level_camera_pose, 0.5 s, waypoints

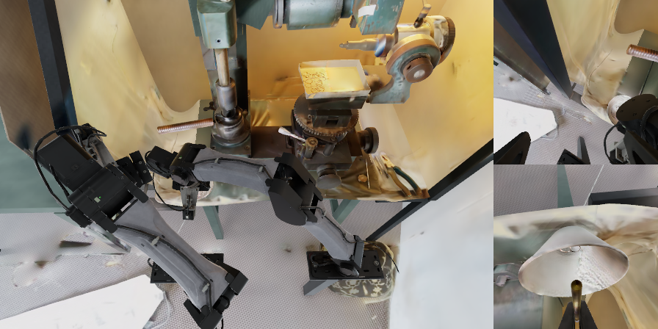R -180 727 393, -9 91 41, -99 -11 2, 5. L -300 500 289, -34 72 61, 87 0 49, 92. Camera 823, -2 85 53, 100 2 0
R455682348491591541401489502005 L425625322466572561587500549092

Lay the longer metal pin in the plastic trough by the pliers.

R497660342492595529420476555000 L425625322466572561587501549092
